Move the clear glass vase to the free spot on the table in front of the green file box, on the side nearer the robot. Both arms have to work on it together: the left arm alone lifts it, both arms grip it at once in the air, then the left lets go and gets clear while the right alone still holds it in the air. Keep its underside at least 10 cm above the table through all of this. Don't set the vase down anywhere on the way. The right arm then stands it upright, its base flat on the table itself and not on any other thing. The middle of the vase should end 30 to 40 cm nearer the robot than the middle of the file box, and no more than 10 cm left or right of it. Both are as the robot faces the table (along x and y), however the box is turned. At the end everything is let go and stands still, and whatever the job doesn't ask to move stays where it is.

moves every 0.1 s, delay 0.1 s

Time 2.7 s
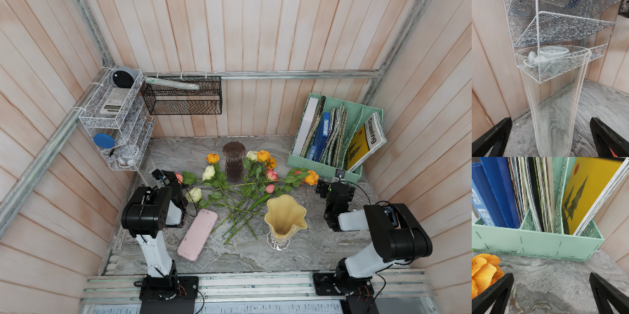C551 R602702380539532586592487463093 L404694380426504567567502574093

L491498515502504500500
L490499514502503500500
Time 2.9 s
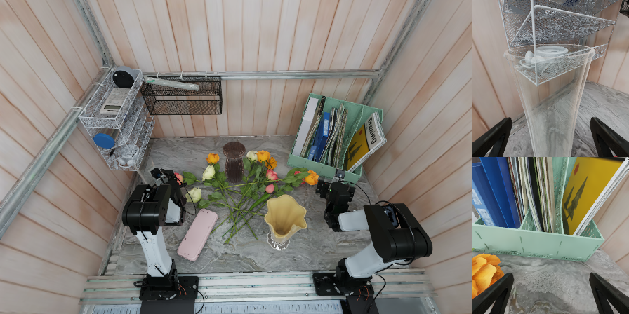C551 R602702380539532586592487463093 L402694383426503568568502574093

L491501512500503500500
L493502511500503500500
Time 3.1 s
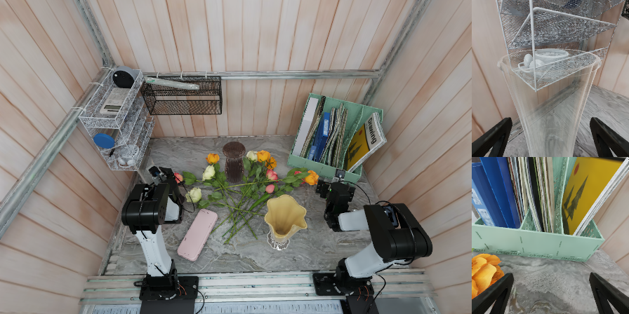C551 R602702380539532586592487463093 L401693384426502568568501574093

L495502509
L494504508
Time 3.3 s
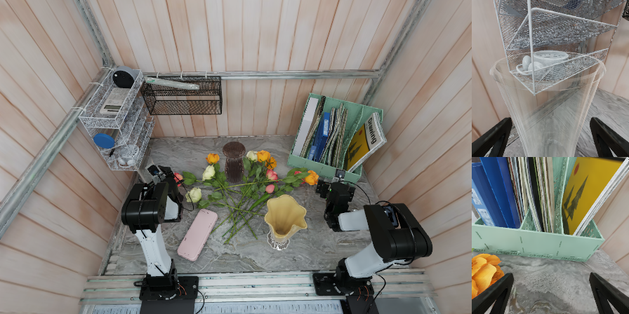C551 R602702380539532586592487463093 L400692386427502568568500573093

L494505508
L493504508
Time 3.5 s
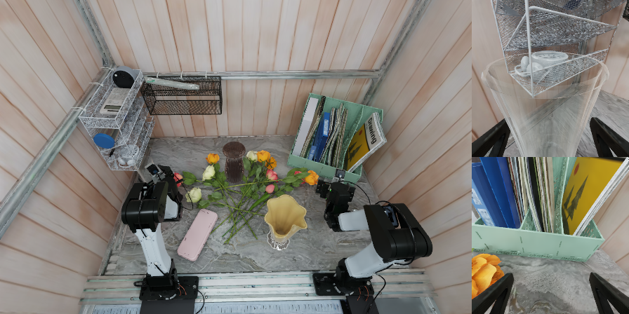C551 R602702380539532586592487463093 L399693387427502568568500573093

L495505506498502499494
L497506504498502499494
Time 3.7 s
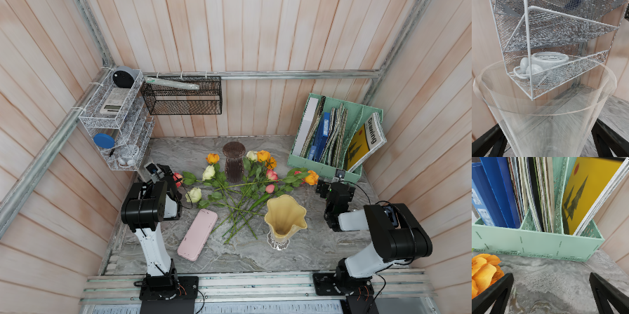C551 R602702380539532586592487463093 L398692388427501568568500573091

L499506503498502499488
L499505502499502500488
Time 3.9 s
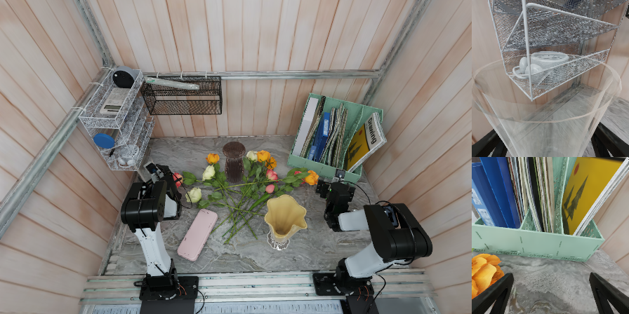C551 R602702380539532586592487463093 L398693388427502568568500573085

L498504502499502500488
L499504502499502500488
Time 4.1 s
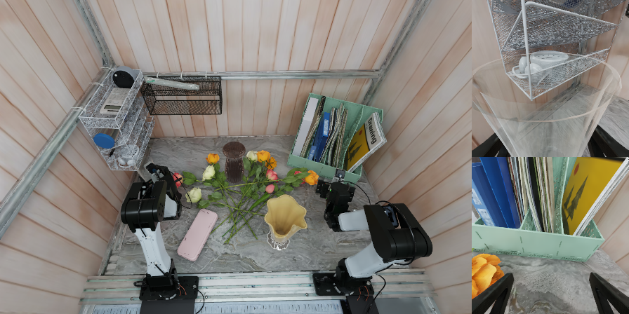C551 R602702380539532586592487463093 L398693388427502568568501573075

L500502502500502500488
L501502503500502500488
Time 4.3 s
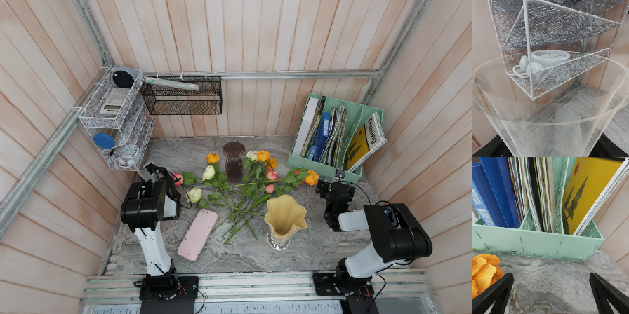C551 R602702380539532586592487463093 L397693388427502568568501573069

L501502502500502499494
L501502501499501499494
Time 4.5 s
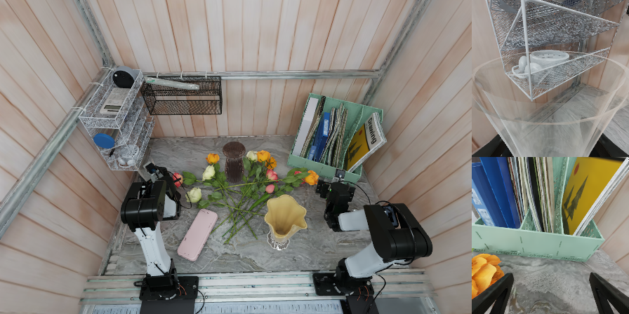C551 R602702380539532586592487463093 L397693388428502569569501572069

L501502500499500499494
L500502500499500500504
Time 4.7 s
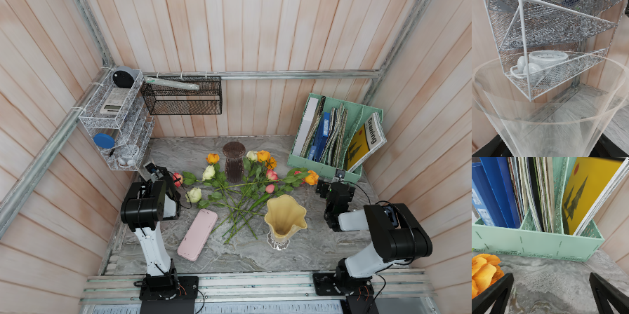C551 R602702380539532586592487463093 L397693388428502569569501572069

L500502500
L500502500
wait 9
R499492498 L503495495
R498485496 L506489490
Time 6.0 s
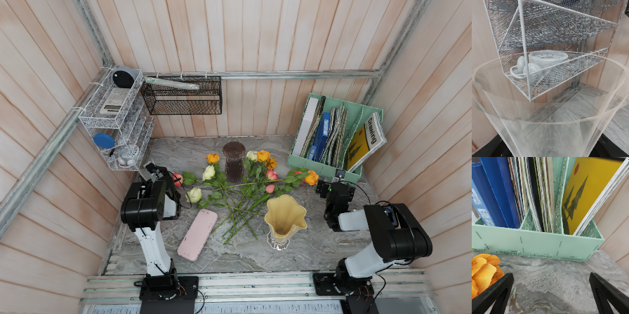C551 R602702380539532586592487463093 L397693388428502569570501572069

R496472493 L510477483
R495464492 L512466475
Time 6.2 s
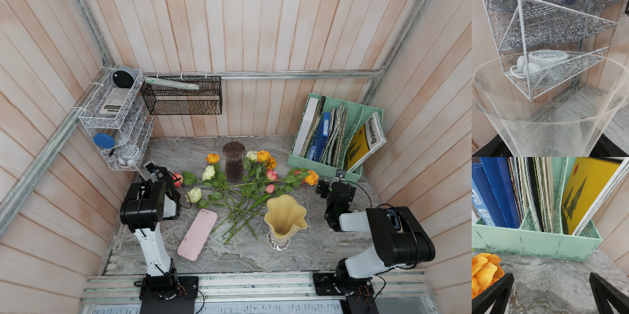C551 R602699379539532586592487463093 L398693388428504570570502572069

R492463491499499500500 L514454475503502500500
R491466491497497500500 L513443477507504500500
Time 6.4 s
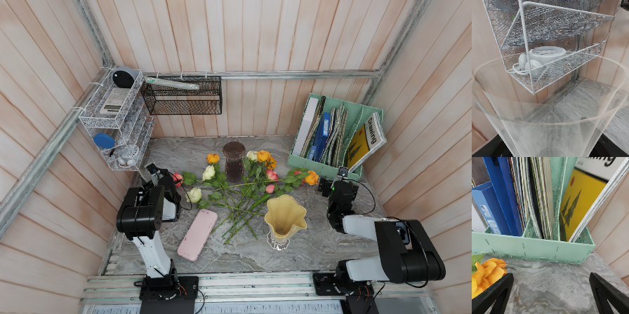C551 R601693378538530587592487464093 L400693384430509571572506570069

R491473491494493500500 L513432480511510500500
R490478491492489500500 L517426483514516500500
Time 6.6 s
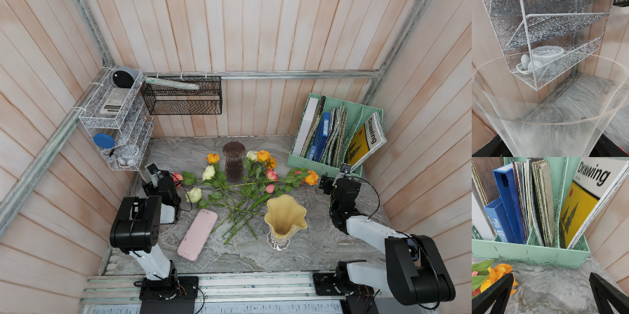C551 R601686377537529588593488465093 L403689381432513573574509567069

R488481492492485500500 L524429485514521499500
R486481493492483499500 L530435487512524499500
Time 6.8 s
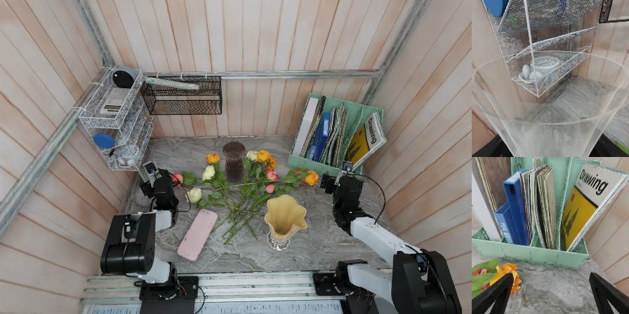C551 R599681376533530589594488470093 L406681378439512579579507560069

R484480494492481499500 L535442488511525500500
R482478495492480500500 L539446488511526500500
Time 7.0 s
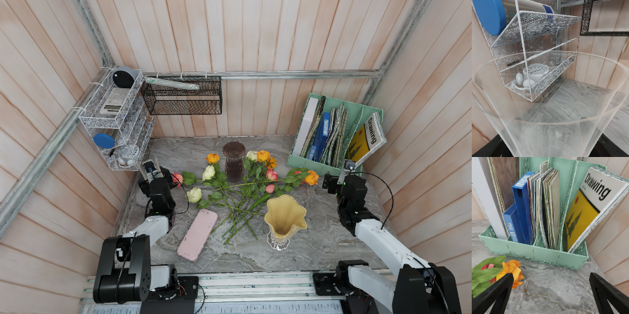C551 R598678374527533591596487476093 L410675376450512586586505550069

R481477494493480500500 L543451490511526500500
R479477493494480500500 L547452491512526500500
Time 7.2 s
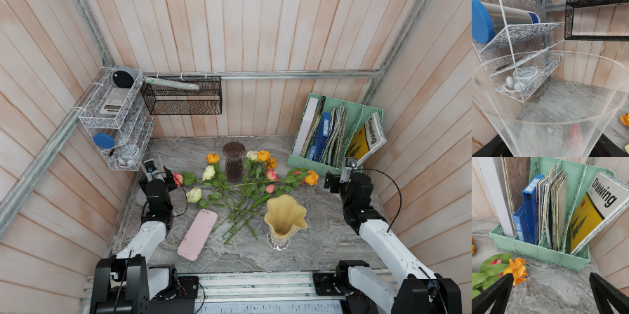C551 R597674374520535591598486484093 L416671374461514591592503539069

R482485494495484500500 L535455494513519500500
R482485494495484500500 L537452496515519500500
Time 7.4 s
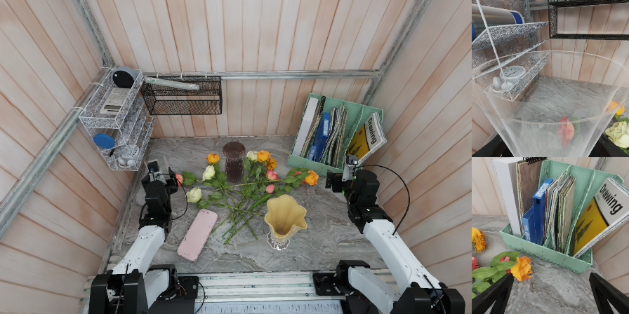C551 R595671373512537592599486493093 L422671373473517595596502527069

R482482494495484500500 L538448496517520500500
R485482496497487500500 L531444496519515500500
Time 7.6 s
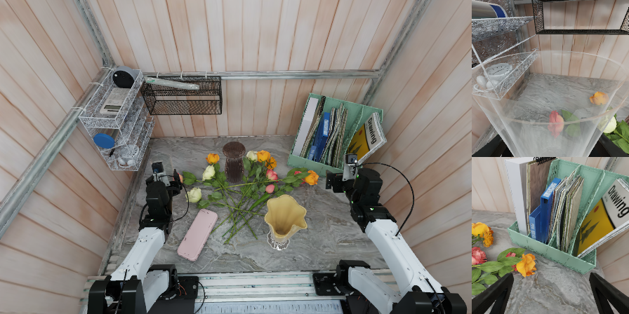C551 R593670372506540591599486499093 L427673373482521596598502518069

R484477495498486500500 L535438497521517500500
R482477493497485500500 L538435497522519499500
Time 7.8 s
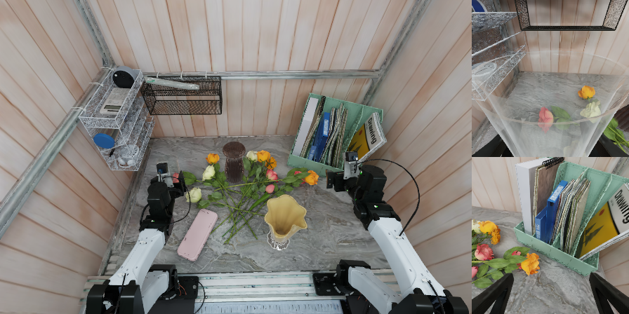C551 R591667372501542591599486505093 L433673372492523597600501508069

R486480494498487501500 L531435498522515499500
R483478494498486501500 L535431499523517498500
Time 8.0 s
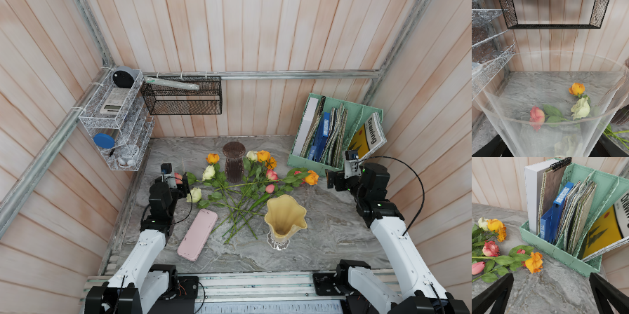C551 R590664371496543590598486511093 L438674371501524597600499499069

R487488495498489501500 L523429500524512498500
R489491496499492500500 L515428501525507499500
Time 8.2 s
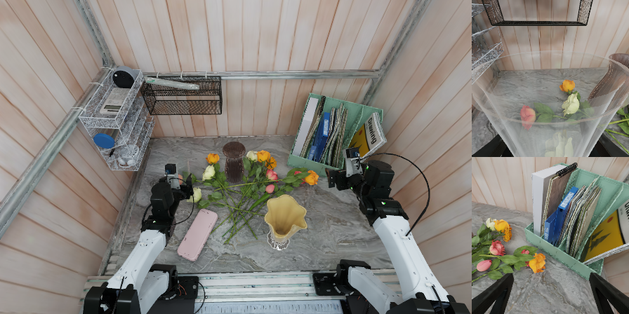C551 R588661370491544589598486516093 L443674371509525596600498491069

R487488496498490500500 L522427501525511498500
R490489497499492500500 L518429501525508498500
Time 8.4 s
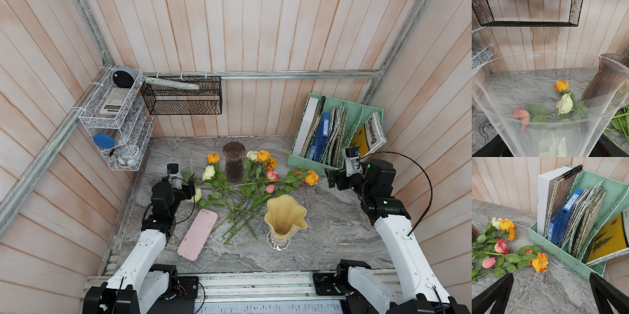C551 R587661370488545589597486520093 L445674371513525596599497487069

R492487499500493501500 L514429502525507498500
R494492499500495501500 L507430503525503498500
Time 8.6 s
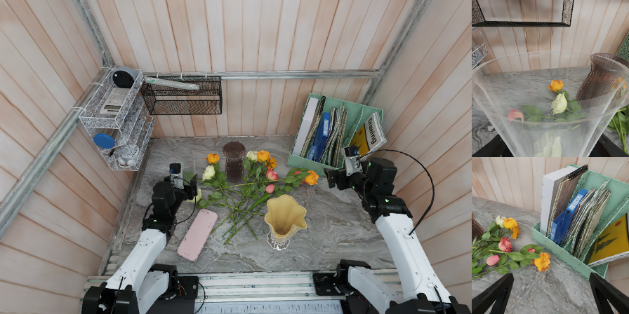C551 R586659370485546588596486523093 L448673370518525595598496482069

R489487497499492501500 L519430502525509498500
R484479496499488500500 L533429502525515497500
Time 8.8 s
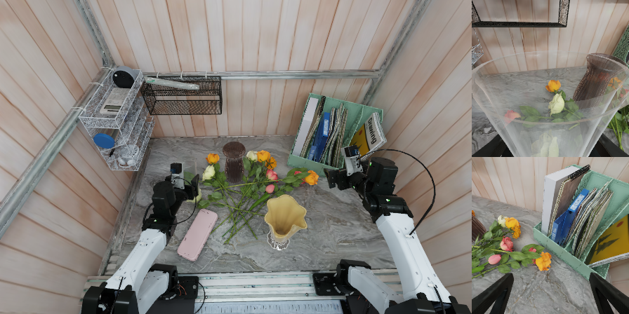C551 R586659369484547587596487525093 L450673370520525595598496480069

R486478497500489500500 L530430502525514497500
R489485497500492501500 L521432503525510497500
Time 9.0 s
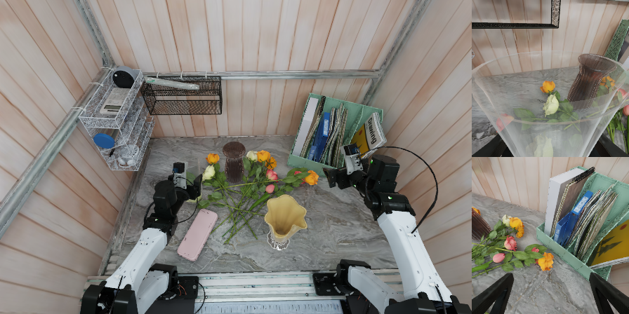C551 R584656369480547586595487529093 L454672370527525593596495473069

R487489495498490501500 L524431503525512496500
R489492496497491501500 L519430504526509496500
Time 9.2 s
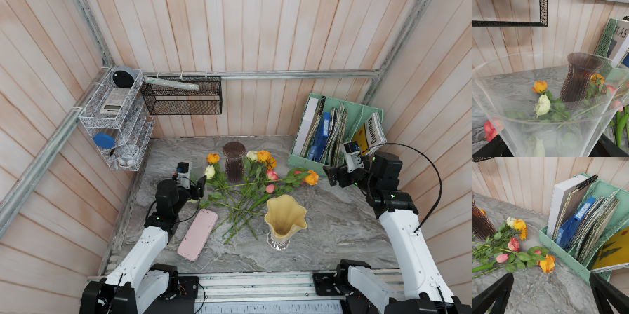C551 R583654369477547585594487532093 L458673370533526591594494467069

R491489497499493501500 L515429504526507496500
R494493497500495501500 L508428503527503496500
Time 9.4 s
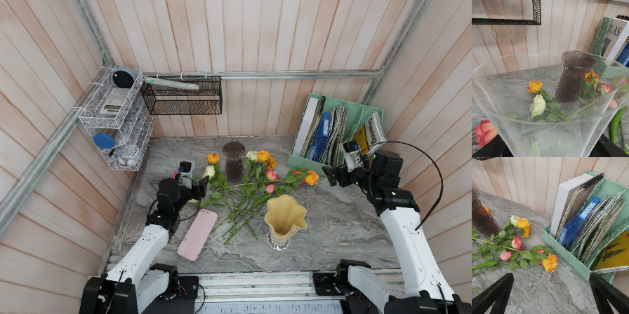C551 R582654369474548584593488536093 L460673370537526589593493463069

R495495497500497501500 L504427504527501496500
R496494498 L503428505527501496500
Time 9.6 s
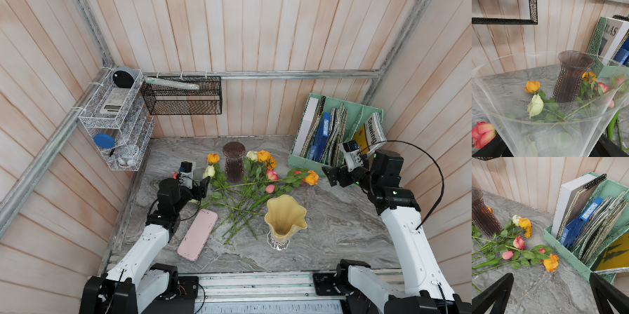C551 R581654368473549583592488537093 L461673370539526588592492462069

R496494499 L502428505527501496500
R491487498500493500500 L517431504526508496500
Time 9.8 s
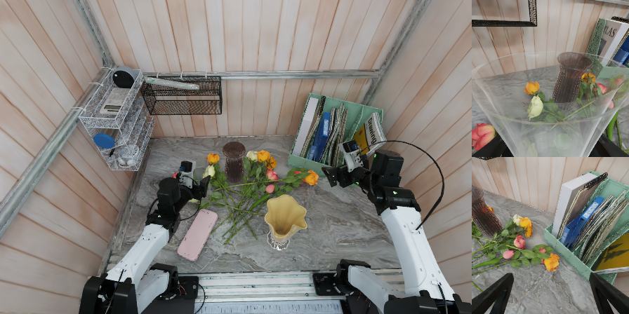C551 R581654368473549583592489537093 L461671370539525589592493461069

R491488498500494500500 L517441502523508496500
R487485497499490500500 L530455500518514496500
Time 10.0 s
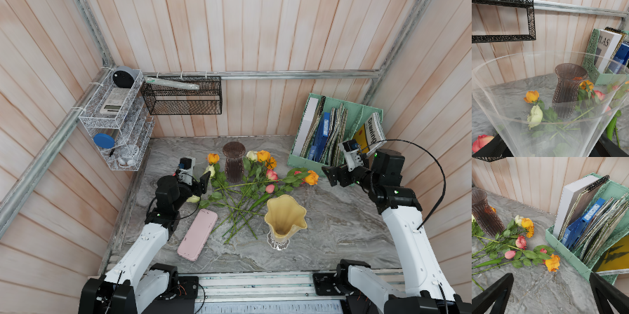C551 R580651368470548582591488540093 L463664371542518589591495458069

R483487495497488500500 L538468499514518496500
R486492496496490500500 L531476501511515497500
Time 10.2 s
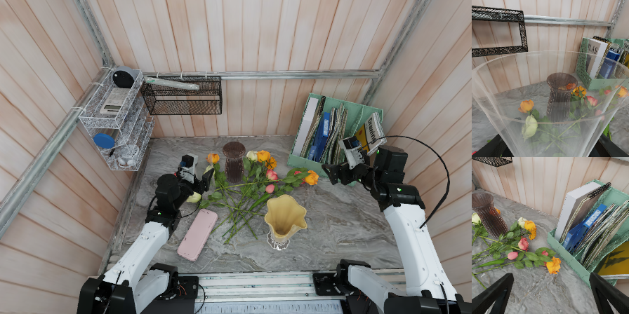C551 R579648368467548581589488543093 L468660371548513587588496452069

R484491495496489500500 L535478500511518497500
R480492493495487501500 L537475500512519496500
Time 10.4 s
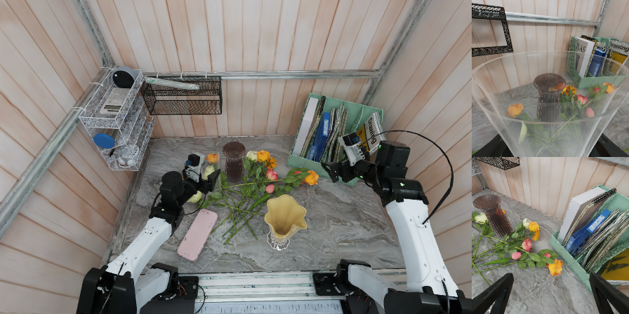C551 R577646368463549579587488547093 L473661371556514582583495444069

R482494495496488501500 L531473501512516496500
R480493494496487501500 L536472499512518496500
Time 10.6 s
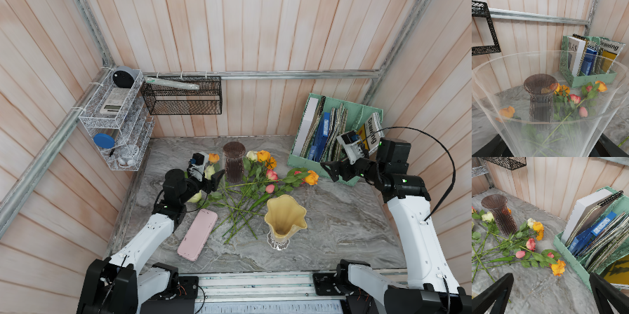C551 R575643368459550576585489552093 L478661371563514576577494437069

R478494493494486500500 L538473499512520496500
R481494494495488500500 L532475500512516496500
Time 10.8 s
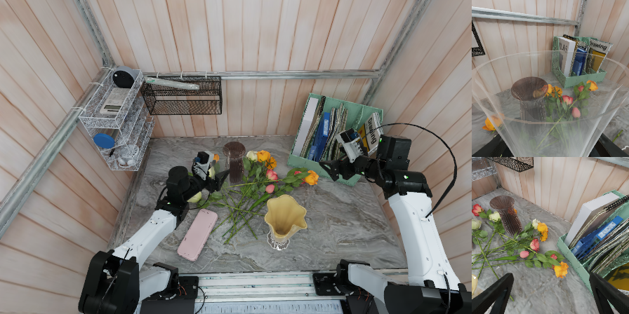C551 R573642367455551573582490557093 L483660371570513571572493431069

R479494494495487500500 L535478499511518495500
R477496492494486500500 L538480498511520495500
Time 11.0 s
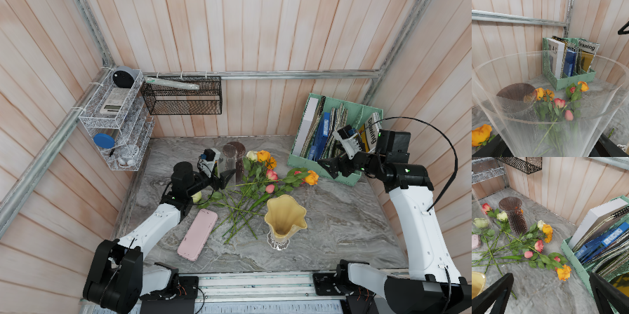C551 R570639367451552570578490562093 L489660371576512564565493424069

R480497494495488501500 L531479499511517496500
R478497494495488501500 L534479498510518495500
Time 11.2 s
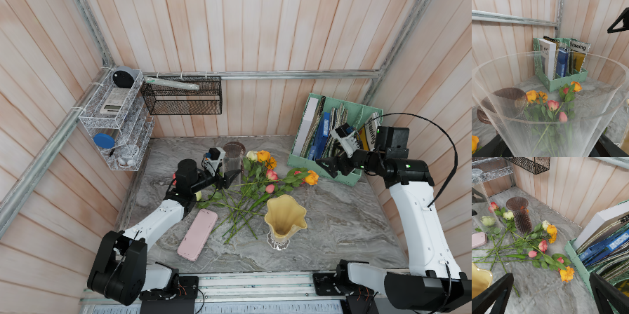C551 R567638367447553566574491567093 L495660372582511557557493418069

R476497493494487501500 L537480497510520495500
R479497495495489501500 L531481498510517495500
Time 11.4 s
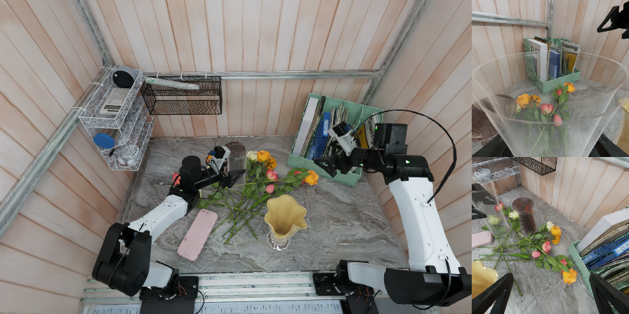C551 R565637367443554562570492571093 L500659372586510549550493414069

R478497495495488501500 L534485497509519496500
R477499494494487500500 L536487496508520496500
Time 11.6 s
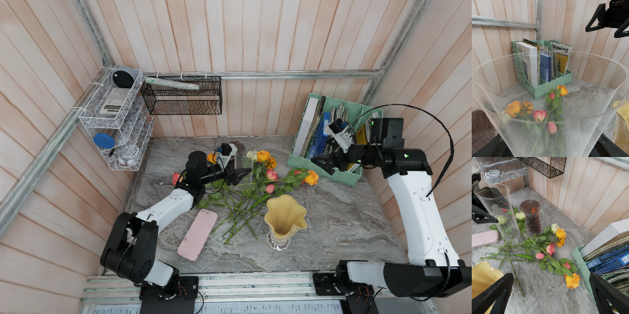C551 R562635367440554558566493575093 L505658372591509541542493409069

R480499495495488500500 L530487498508516496500
R478500495495487500500 L533490497507518496500
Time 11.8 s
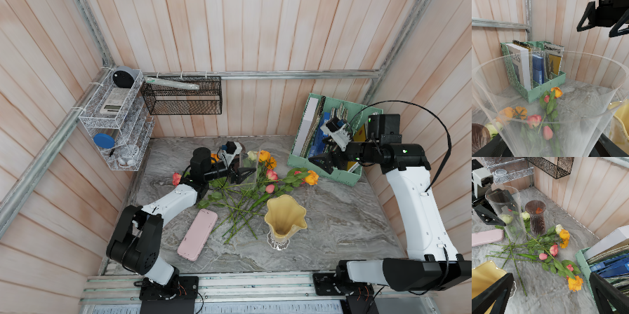C551 R559633367437555554562494578093 L511657372594508533533493406069

R478502494494487500500 L532492496507519496500
R478501494495488501500 L529492498507517496500
